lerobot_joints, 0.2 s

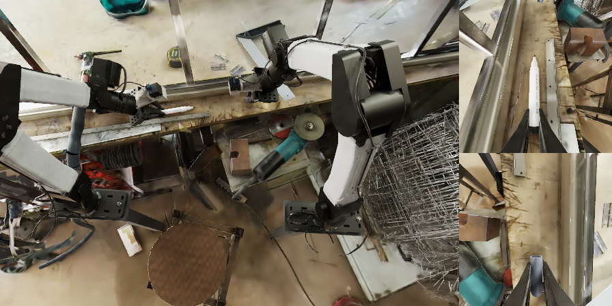R joints 22 113 75 -39 -20 -81, 356 -114 156, 6 40 -91, 96 22 16, 19. L joints -9 97 36 -3 38 59, 297 171 140, 25 -66 -70, -96 -26 -10, 15. Camera -101 -67 823, 37 2 -93, 6 -100 0
{"right_j1.pos": 21.6, "right_j2.pos": 113.4, "right_j3.pos": 75.3, "right_j4.pos": -39.1, "right_j5.pos": -20.4, "right_j6.pos": -80.9, "right_grip.pos": 21, "left_j1.pos": -8.5, "left_j2.pos": 96.7, "left_j3.pos": 36.2, "left_j4.pos": -3.3, "left_j5.pos": 38.4, "left_j6.pos": 59.4, "left_grip.pos": 16}

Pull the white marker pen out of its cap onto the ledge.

{"right_j1.pos": 20.6, "right_j2.pos": 117.0, "right_j3.pos": 77.0, "right_j4.pos": -41.1, "right_j5.pos": -21.6, "right_j6.pos": -82.2, "right_grip.pos": 0, "left_j1.pos": -7.3, "left_j2.pos": 96.7, "left_j3.pos": 34.8, "left_j4.pos": 0.2, "left_j5.pos": 39.3, "left_j6.pos": 60.6, "left_grip.pos": 0}
